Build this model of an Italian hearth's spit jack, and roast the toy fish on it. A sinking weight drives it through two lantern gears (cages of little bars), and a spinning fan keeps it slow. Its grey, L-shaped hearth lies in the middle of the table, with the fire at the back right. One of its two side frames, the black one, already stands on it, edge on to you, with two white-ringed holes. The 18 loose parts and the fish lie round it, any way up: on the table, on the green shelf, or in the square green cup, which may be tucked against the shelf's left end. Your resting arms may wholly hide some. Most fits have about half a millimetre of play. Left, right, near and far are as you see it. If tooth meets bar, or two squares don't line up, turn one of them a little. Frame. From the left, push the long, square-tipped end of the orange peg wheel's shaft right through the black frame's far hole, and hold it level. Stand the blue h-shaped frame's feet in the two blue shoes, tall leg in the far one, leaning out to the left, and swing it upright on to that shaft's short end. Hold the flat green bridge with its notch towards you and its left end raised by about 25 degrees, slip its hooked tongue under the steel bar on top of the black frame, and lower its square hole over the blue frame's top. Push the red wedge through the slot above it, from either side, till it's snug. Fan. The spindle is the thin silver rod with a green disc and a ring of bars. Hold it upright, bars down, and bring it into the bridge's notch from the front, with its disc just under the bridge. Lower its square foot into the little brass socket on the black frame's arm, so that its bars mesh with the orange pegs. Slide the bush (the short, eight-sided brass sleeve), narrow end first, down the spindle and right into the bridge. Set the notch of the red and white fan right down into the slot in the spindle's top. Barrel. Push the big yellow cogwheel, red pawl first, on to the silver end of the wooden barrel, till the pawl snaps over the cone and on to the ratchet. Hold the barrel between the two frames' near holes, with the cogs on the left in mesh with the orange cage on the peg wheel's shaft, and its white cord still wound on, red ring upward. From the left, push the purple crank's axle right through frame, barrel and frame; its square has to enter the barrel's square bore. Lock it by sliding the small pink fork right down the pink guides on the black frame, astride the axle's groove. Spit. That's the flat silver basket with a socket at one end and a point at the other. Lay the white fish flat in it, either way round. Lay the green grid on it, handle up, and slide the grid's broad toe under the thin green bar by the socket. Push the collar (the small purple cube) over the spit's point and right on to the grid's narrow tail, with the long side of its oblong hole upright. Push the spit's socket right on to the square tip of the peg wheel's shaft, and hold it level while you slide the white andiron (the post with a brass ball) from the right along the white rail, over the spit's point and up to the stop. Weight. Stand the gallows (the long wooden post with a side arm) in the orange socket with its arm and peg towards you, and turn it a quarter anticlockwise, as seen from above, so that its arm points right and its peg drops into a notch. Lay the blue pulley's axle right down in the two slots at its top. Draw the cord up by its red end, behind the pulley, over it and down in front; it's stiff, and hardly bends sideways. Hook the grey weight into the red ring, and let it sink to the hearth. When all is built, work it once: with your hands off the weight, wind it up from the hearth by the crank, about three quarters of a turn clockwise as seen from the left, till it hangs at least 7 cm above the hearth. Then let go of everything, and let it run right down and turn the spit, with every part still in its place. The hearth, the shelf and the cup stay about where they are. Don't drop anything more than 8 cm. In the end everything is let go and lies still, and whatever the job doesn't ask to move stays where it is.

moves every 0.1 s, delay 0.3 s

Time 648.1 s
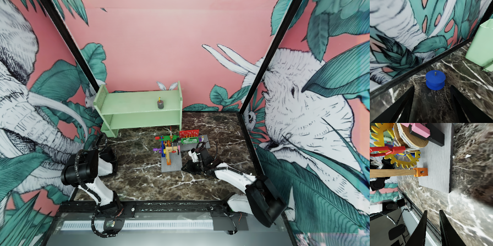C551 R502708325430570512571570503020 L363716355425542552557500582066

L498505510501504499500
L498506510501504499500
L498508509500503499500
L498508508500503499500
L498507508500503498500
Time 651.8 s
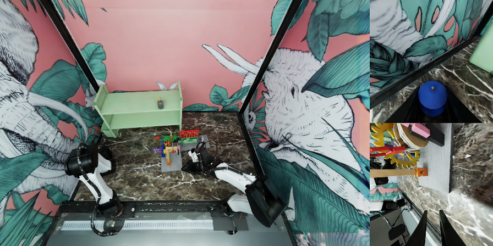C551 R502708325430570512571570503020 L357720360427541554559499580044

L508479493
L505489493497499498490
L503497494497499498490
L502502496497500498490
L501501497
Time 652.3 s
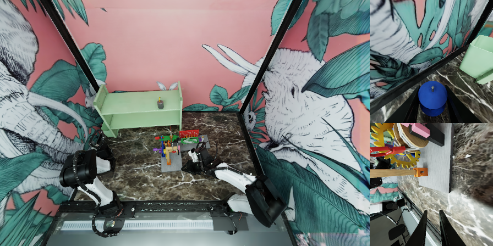C551 R502708325430570512571570503020 L360708360426538556560497580044

L501498499
L500497500
L500496500
L500496501
L500498501
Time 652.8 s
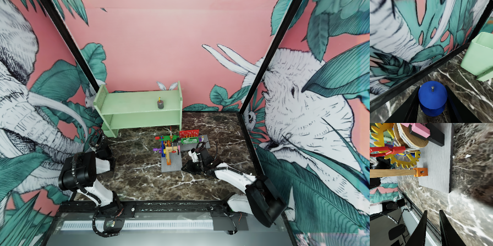C551 R502708325430570512571570503020 L360710359427541555559499580044

hold
hold
hold
hold
hold
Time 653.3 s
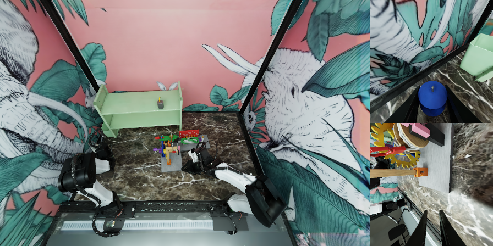C551 R502708325430570512571570503020 L361709359427540555560498580044

hold
R502498498505497502500 L509490493496505501490
R505495497511493503500 L517479487492509502490
R506494497513492503500 L519475484491511503490
R504491496515490504500 L524476484488513504490
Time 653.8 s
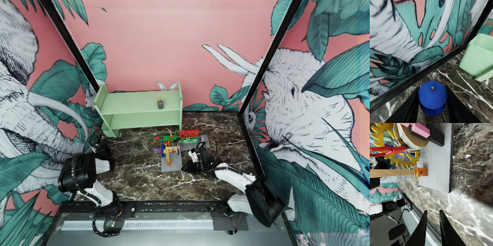C551 R502708325430570512571570504020 L361709359428541556560498580044

R502490496517488504500 L528487481483514504490
R502492496516488504500 L529496479480514503490
R502492496517488504500 L530495478480514504490
R502491496518487504500 L532496477480514504490
R501491496517488503500 L530496480481513504490
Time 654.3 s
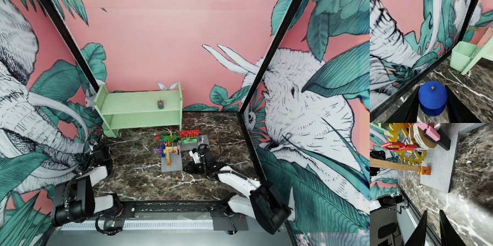C551 R504706324426566516568570522020 L370693354434539564571505570044

R501490496518488503500 L531492481482512505490
R501490497519488504500 L532488482483512506490
R501491496518489503500 L529486483485510506490
R501491497519488503500 L527485481486509507490
R500490497520488503500 L527485480486508508490
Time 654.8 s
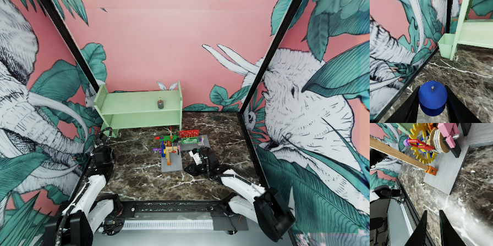C551 R506704324423561519563567541020 L382689348444547568581517556044

R500491498518489503500 L525487481486508508490
R499490497518489503500 L525485481487507509490
R499489498519489503500 L525484481488506510490
R499490497518490503500 L523485482490505509490
R499490498519490503500 L522484482490505510490
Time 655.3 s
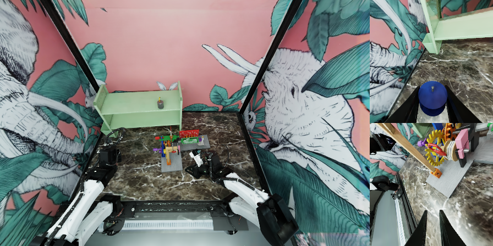C551 R507701324419555522555556562020 L398682344455553572589529535044

R499490498520489503500 L522484482490504510490
R499490498519490502500 L519485484491503510490
R498490498520490502500 L522485485492504511490
R498489498520490502500 L521485484492504512490
R498491499519491502500 L518485486493504512490
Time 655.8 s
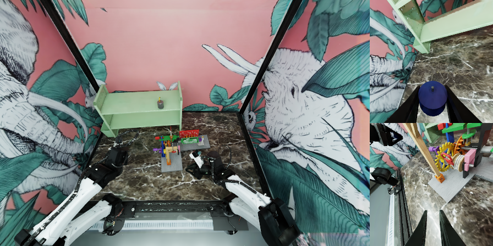C551 R507699324416549524548544576020 L413676340463557574591537517044

R498490499519491502500 L520483487494504512490
R498490499520491502500 L520483488495505513490
R498490499519491502500 L519484490496504513490
R498490499520491502500 L521484491496506513490
R497489499521491502500 L522483492496507514490
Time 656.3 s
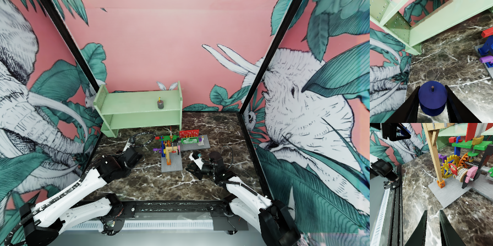C551 R507696325413542526539525589020 L429671336469562572589546498044

R498490499519492502500 L520483493496507514490
R497490499520492502495 L523483494496508515490
R497490500521492502495 L524484495496509516490
R497491499519493502500 L523485496497509515490
R497491500520493502500 L524486497497510516490
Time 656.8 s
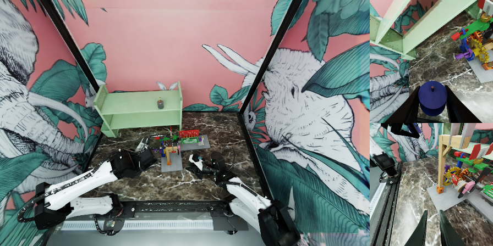C551 R506693326411535527531505595018 L444666333474565572583552483044

R497492501520493501500 L526486498496512517490
R497493501519494501500 L524487499496512517490
R496493500520494501500 L527488500496514518490
R495492499521493501500 L528489500495515519490
R495493499519494501500 L524491500496514518490
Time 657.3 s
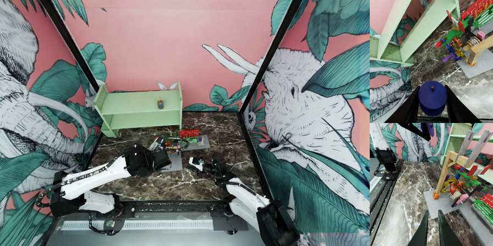C551 R505690326408529528524485596015 L458661333478565572576558470044

R494492500520493501500 L526492502496515519490
R494492500522493501500 L527493503495517521490
R496494500518495501500 L521493503496514518490
R495492500521495501500 L523495504496516519490
R494491500524494501500 L524496506495518521490
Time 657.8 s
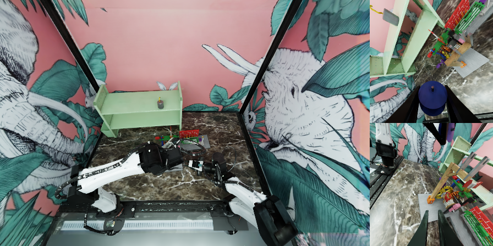C551 R504687328407522528518463591015 L472657334483566573561565456044

R492491501526494500500 L529494511496520522490
R492491500527494500500 L528497513496520522490
R494492499522495501500 L516500510497516520490
R494492499520496501500 L512500510497515518490
R494493499518496501500 L509500510498514517490
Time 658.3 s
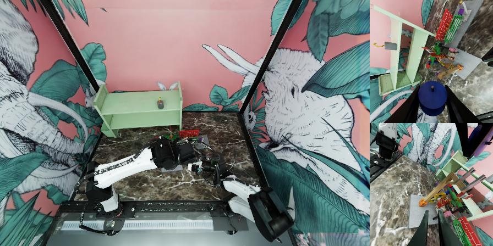C551 R502685330405515527513438578015 L487654338489567574538572441044

R494494499517496501500 L509500512498512515490
R495495499514497501500 L507501512499510514490
R494494499517497501500 L504502509499507511490
R493492500519497501500 L501502506499504508490
R493494500518497501500 L498502504500502506490
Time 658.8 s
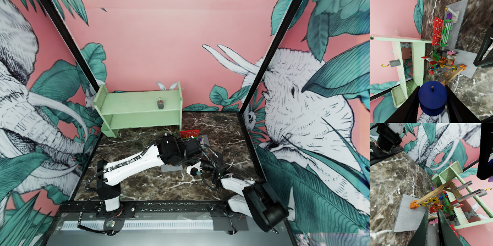C551 R500683331404509526510425565015 L492653340492567574518574435044

R493492502520497501500 L498502504500501505490
R492490502522497501500 L497503503500500505490
R492490503521498501500 L497503503500500504490
R493489502516498502500 L497503503500499504490
R495489502511499502500 L497502502500499503490
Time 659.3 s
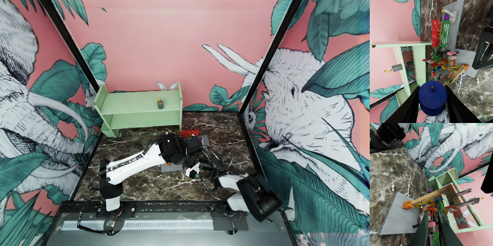C551 R498683332403505524508412548015 L493653342493567574511574434043

R497491501506500502500 L497500501
R497492501504500501500 L497499500
R497494501 L498498500
R497494501 L498498501
R498495501 L499498501
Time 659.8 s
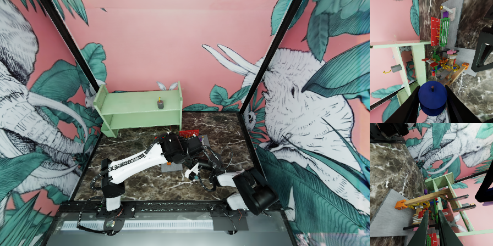C551 R497682333403502524507407537015 L493654342490568573509574433043

R499496501 L499498501
R500497501 L500498501
R500498501
hold
hold
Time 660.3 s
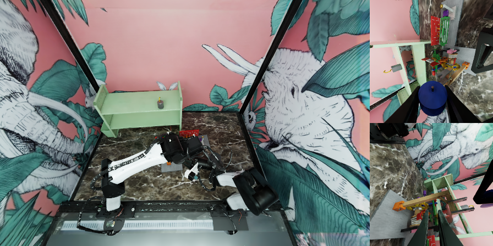C551 R496680332403501523508407535015 L493654342490568573509574433043

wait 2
L499501503499501499490
L497502506498502499490
L497502506498503499490
L498503504496504498490
L500501502495505496490
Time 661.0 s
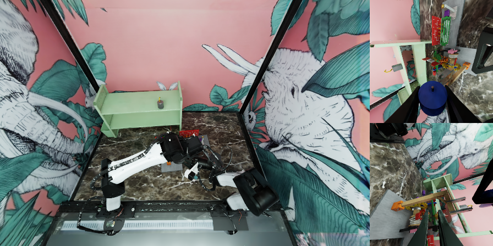C551 R496680333403500523508407535015 L492654343490567573509574434043

L501500500494505495490
L500501499493504495490
L501500497494504496490
L502500495495504497490
L503498495496504497490
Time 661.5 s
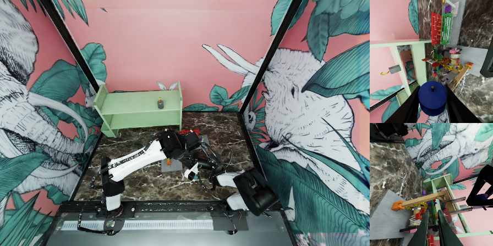C551 R496680333403500523508407535015 L491656347489569571509572431043

L503497495497503497490
L502497495498503497490
L502496495498503497490
L502496496498502497490
L501496497499502497490
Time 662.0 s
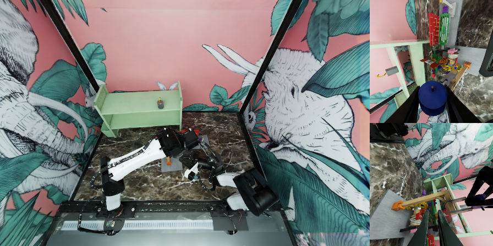C551 R496680333403500523508407535015 L491657347490571569508570429043

L501497498
L500497499
hold
L500504500
L501505500
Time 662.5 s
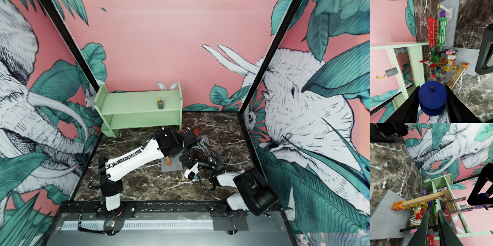C551 R496680333403500523508407535015 L491656346494573568509568428043

L501503500
hold
hold
hold
hold
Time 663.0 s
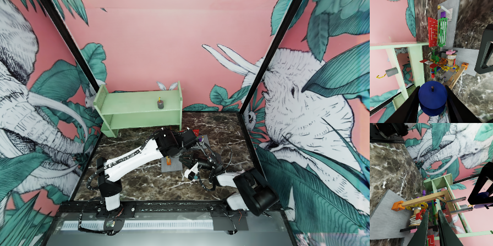C551 R496680333403500523508407535015 L491656345495573568509568428043

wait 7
L500504500499499501490
L501507500497499501490
L501508500496499500490
L500509499495499500490
L500509498495499499490
L500511499494499499490
L500512499493500499490
L500513499493500499490
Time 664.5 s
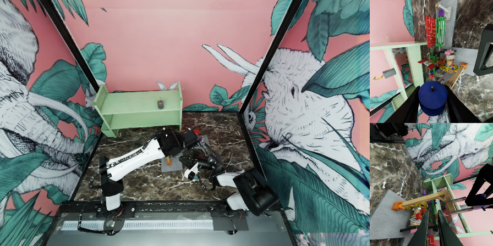C551 R496680333403500523508407535015 L492658346493574567508567426043

L501511498494500499490
L501509498496500500490
L501508498496500500490
L501508498497500500490
L501507498497500500490
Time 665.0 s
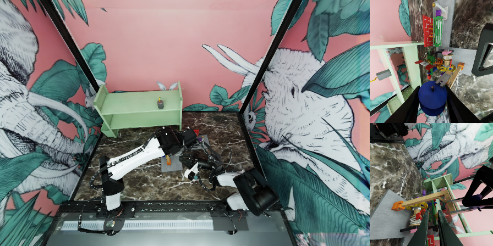C551 R496680333403500523508407535015 L491660346494577563510564423043

L501507498
L501506498
L501506499
L501504499
L501502500
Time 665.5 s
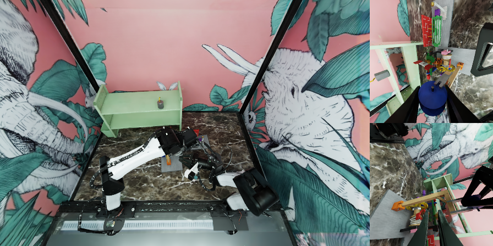C551 R496680333403500523508407535015 L491661345494578562510562422043

hold
hold
hold
hold
L501501500500501500490
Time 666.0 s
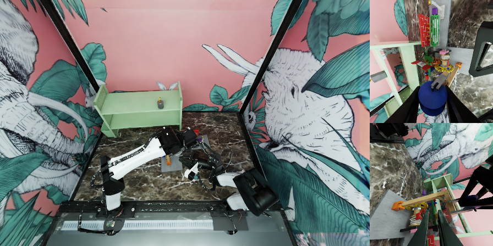C551 R496680333403500523508407535015 L491662345493579561510561421043

L502504500499502500490
L502506500498503500490
L502506501498504500490
L502504501499503500490
L502502501499503499490
L502501500499502499490
L502503500498502498490
L500500500500500500490
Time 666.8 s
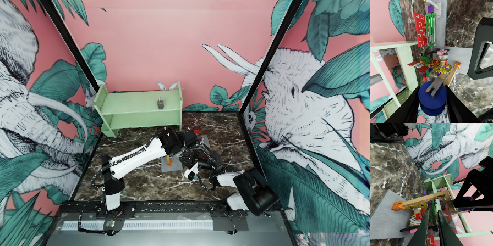C551 R496680333403500523508407535015 L491665345493581558508559420043

hold
L499499500
L499498499
L499498500
L500498499500500500516
L500498498500501500516
L500492494500500499515
L499484491
L496474487505499498500
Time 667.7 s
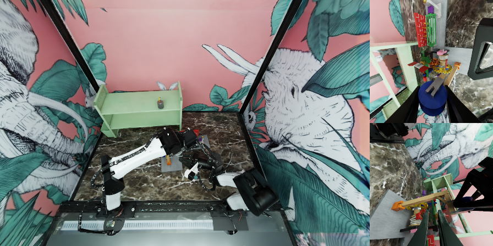C551 R496680333403500523508407535015 L491665345493581558508559419051

R501500500 L494467483510499498500
L492467477516499500500
L488462475523498501500
R507502502492499499500 L484465478522496495500
R512505504485497497500 L482469483520494488500
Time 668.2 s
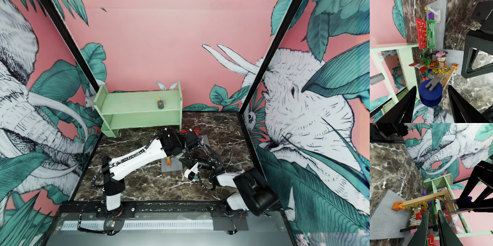C551 R496680333403500523508407535015 L494662342496580560509560421058

R515507506478496495500 L481477489517492481500
R513509507475494495500 L483480491515492476500
R510515506471493494500 L485485491513492473495
R509520506469492494500 L489488489512493471495
R507522507467492495500 L489492491511493470495
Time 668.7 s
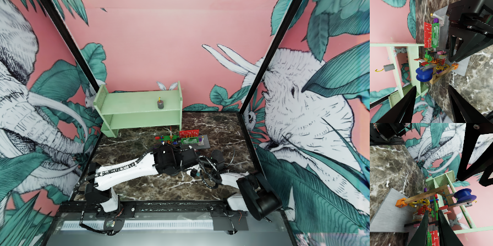C551 R500680336403506523506412547015 L490658331501568574517572433058

R506523507466493496500 L489495492511493469500
R504523507466493496500 L489497493510494468500
R503521507467493497500 L490498493510494468500
R501519508467494498500 L491498494509494467500
R500519507466494499500 L491498495508494467500
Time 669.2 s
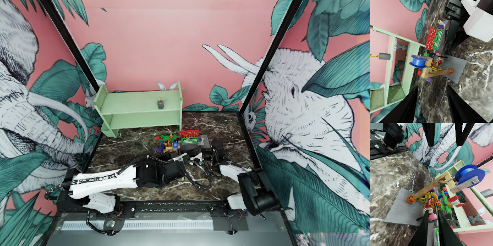C551 R503684341403516515499429570015 L485663325514560578539569439052

R498517506466495500500 L491500497507494467494
R497514507466495501500 L491500498507494467494
R495511505466495501500 L492499500507494467495
R494508503467495502500 L494498501506494468500
R496506498474496502500 L497491503505495474500
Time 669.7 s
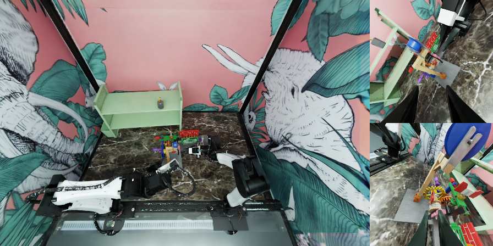C551 R502690348403523505494457590015 L480671321529549582561556445048

R495505495476496502500 L498488504504495475500
R495503495477497503500 L498488505504496477500
R494502497478497503500 L495492505504496479500
R494501496481496503500 L496491504503497482500
R495500495486496503500 L498490505503497482495
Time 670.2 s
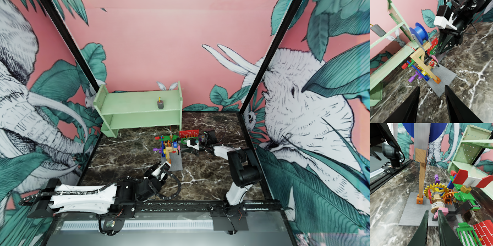C551 R500693352403524497493483598015 L477677321538538584576539448045

R497500494490496503500 L498490507502497481495
R499501492492496503500 L497493507502497481500
R499501492493496503500 L498492506502498481500
R499501492494496503500 L500488503502499485500
R499501492494496503500 L501485502502499488500
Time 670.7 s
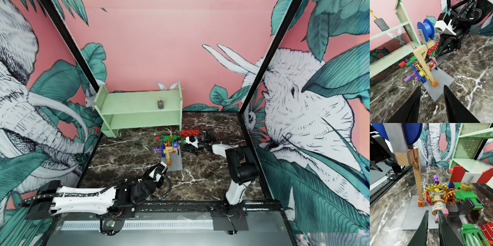C551 R499693353403523495494497600015 L476680322542530586583527450041

R499501493495497502500 L501484502502500491500
R499500495497498501500 L500487502502499493500
R500499497 L499489501502499495500
R500500499 L498491501502499496500
L497493501501499497500
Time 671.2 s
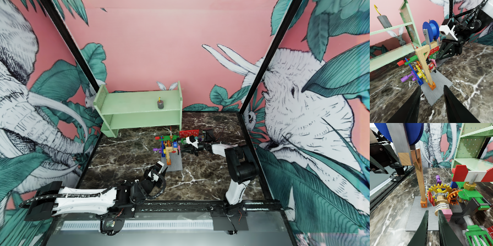C551 R498693352403521491491502600015 L476680323544525586585517451041

L498495501
L498498501
hold
hold
R497501500507500500500
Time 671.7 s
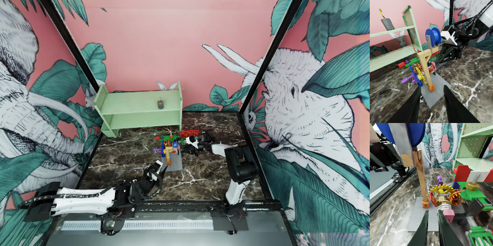C551 R498693351403520490490503599015 L476677323545522586586514451041

R494503499514500501500
R492504498520500501495
R492506497523501501495
R492505500524502501500
R492503502526503501500
R491501503522503501500
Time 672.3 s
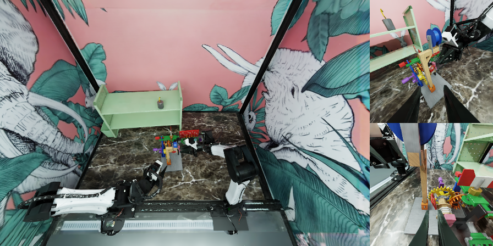C551 R496694350402519490488491599011 L476677323545522587587514452041

R491501504516504500500
R493501505511504500500
R493503505507504499500
R493505504504504499500
R492507503502504498500
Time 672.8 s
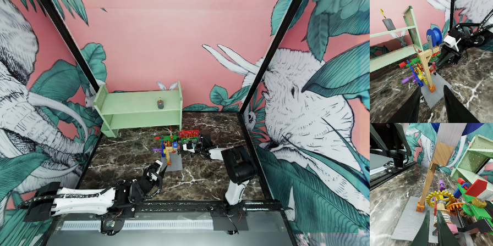C551 R493694349402519492487471595011 L476677323545522587587514452041

R494507503501504498500
R498506504500505499500
R500505505500505499500
R501505504500505499500
R501505503500504498500
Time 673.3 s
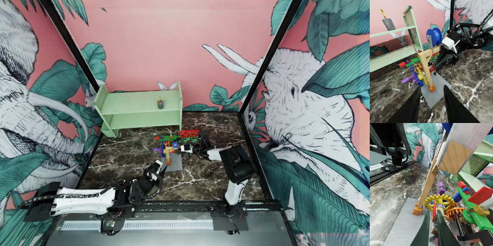C551 R489694349402519493487467593011 L476677323544522587587514452041

R501506503500504498500
R501505502500503499500
R501503501
hold
hold
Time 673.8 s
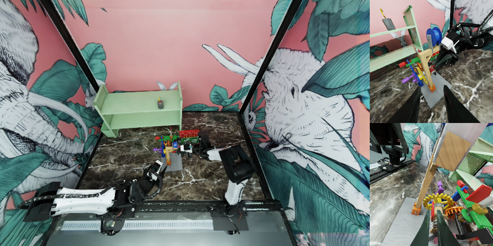C551 R489695350402519495489466594011 L476677323544522587587514452041

hold
hold
hold
R500500500499500500489
R500500500499500500489
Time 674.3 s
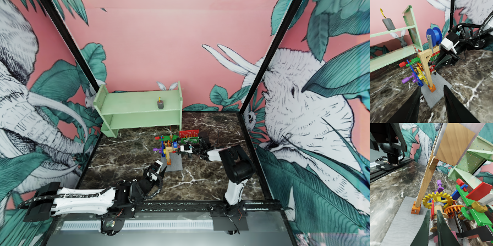C551 R490695350402519497490466594011 L476677323544522587587514452041

hold
hold
hold
hold
hold
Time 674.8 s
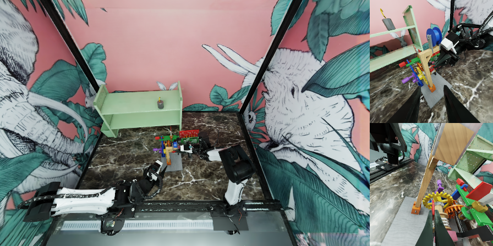C551 R490695350402519497490467594003 L476677323544522587587514452041

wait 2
R501497501498500500498
R501494502496500499498
R502493503495500499498
R501489504493500499498
R501486504492500500498
R501485503493500500498
R501483503493500501498
R501481503493499501498
R501480502494499501498
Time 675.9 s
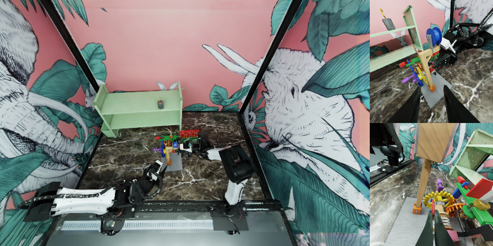C551 R489696351402521496490474596003 L476677323544522587587514452041

R502478502494499501498
R502477501494499501498
R502477501495499501498
R502476502494499502498
R502476502493499502498
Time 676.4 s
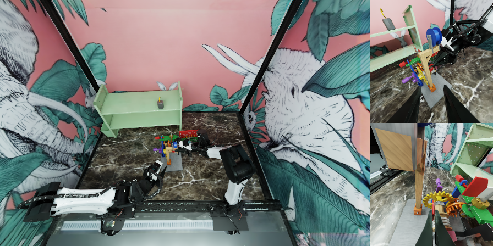C551 R489694352403523495491483598003 L476677323544522587587514452041

R502476501494499502498
R502475501494498502498
R502474501494498502498
R502474501495498502498
R502474499497498503498
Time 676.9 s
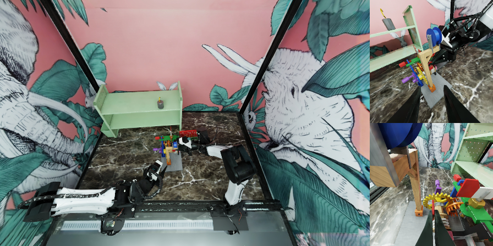C551 R489692353403524493491493599003 L476677323544522587587514452041

R502472498499498503498
R502472498500498504498
R502470498501498504498
R502468498502498504498
R502468499503498504498
